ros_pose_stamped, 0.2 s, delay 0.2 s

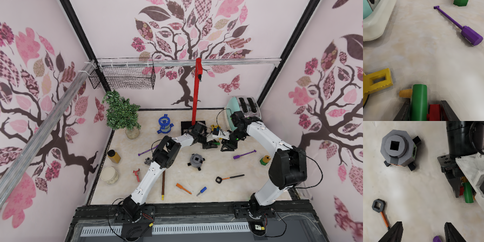R 306 -185 143, 3 40 -91, 94 -31 -10, 49. L 397 -178 13, -7 -87 -49, -100 9 -1, 33. Camera -127 63 894, 65 -1 -76, -3 -100 -1
right_pose: {position: {x: 0.3064, y: -0.1849, z: 0.1433}, orientation: {x: -0.799, y: -0.565, z: -0.132, w: 0.159}}
right_gripper: {position: 0.0489}
left_pose: {position: {x: 0.3974, y: -0.1776, z: 0.0127}, orientation: {x: 0.581, y: -0.639, z: 0.344, w: 0.368}}
left_gripper: {position: 0.0330}

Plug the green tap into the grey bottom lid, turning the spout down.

right_pose: {position: {x: 0.3104, y: -0.1830, z: 0.1446}, orientation: {x: -0.794, y: -0.569, z: -0.146, w: 0.155}}
right_gripper: {position: 0.0487}
left_pose: {position: {x: 0.3784, y: -0.1113, z: 0.0751}, orientation: {x: 0.683, y: -0.563, z: 0.198, w: 0.421}}
left_gripper: {position: 0.0000}
